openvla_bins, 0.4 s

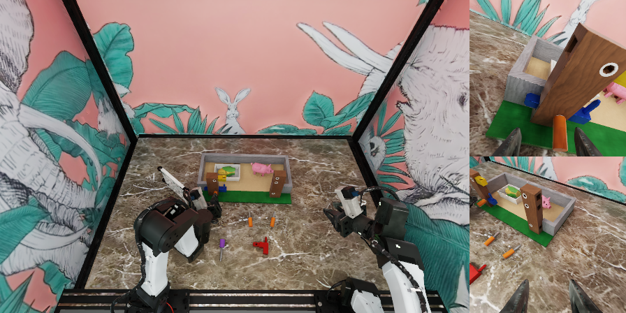R 316 171 757, -45 -25 86, 86 -39 33, 42. L -103 166 935, 7 -60 80, 92 -27 -29, 54. Camera 884, 1 -64 -77

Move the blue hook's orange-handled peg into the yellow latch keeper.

128 128 128 128 128 128 120 128 124 135 128 128 128 154
